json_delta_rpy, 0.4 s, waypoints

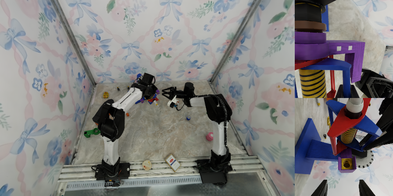R 484 -45 153, 24 97 -6, -13 9 99, 42. L 462 36 188, 54 -41 -73, 37 -66 65, 8. Camera -123 113 859, 62 -3 -78, -5 -100 1

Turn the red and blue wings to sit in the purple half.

{"right": {"position": {"x": 3.9, "y": 19.6, "z": 3.7}, "rotation": {"roll": -0.8, "pitch": -1.3, "yaw": -0.3}}, "left": {"position": {"x": -0.1, "y": 0.0, "z": -0.1}, "rotation": {"roll": 0.0, "pitch": 0.1, "yaw": 0.0}, "grip": 0.05}}
